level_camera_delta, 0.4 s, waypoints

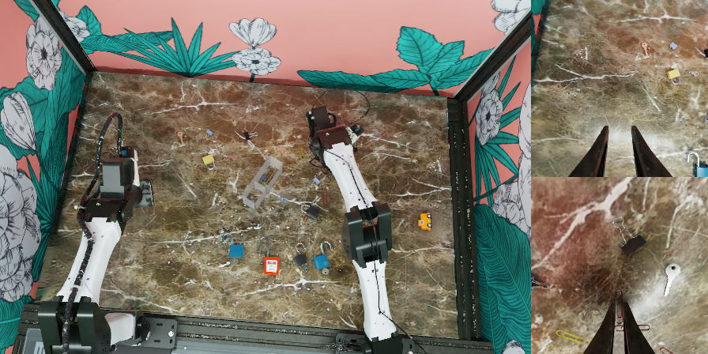R 193 1211 438, 21 96 18, 60 2 -80, 9. L -318 1099 318, 1 88 48, 100 -5 7, 29. Camera 1226, 0 95 30, 100 0 0

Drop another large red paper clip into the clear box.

R394373479528474515495 L500500500500500500501
